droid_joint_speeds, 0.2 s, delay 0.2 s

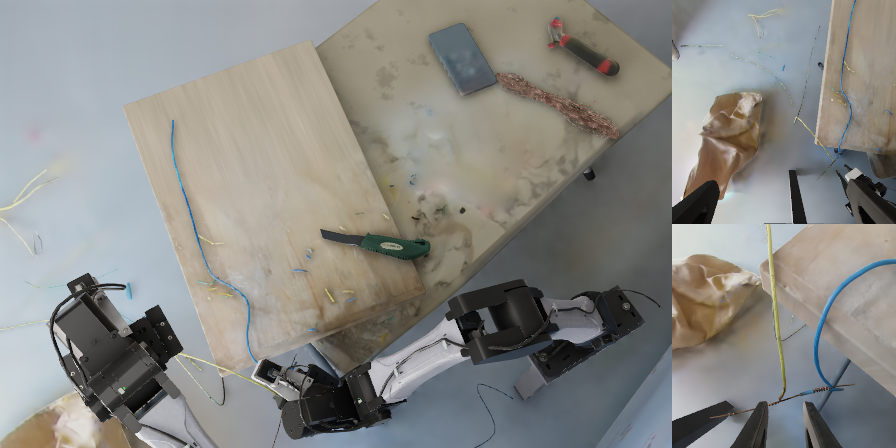R joints 79 130 82 -7 30 35, 178 185 -10, 57 37 -73, 56 -83 2, 26. L joints 13 76 99 -84 7 11, 275 358 312, 48 1 -88, 1 -100 0, 92. Camera -113 252 1415, 33 -19 -92, -51 -86 0

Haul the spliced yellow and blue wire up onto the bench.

[-0.08, 0.25, 0.20, 0.08, -0.04, -0.07, 0.73, 0.00, 0.00, 0.00, 0.00, 0.00, 0.00, 0.00]
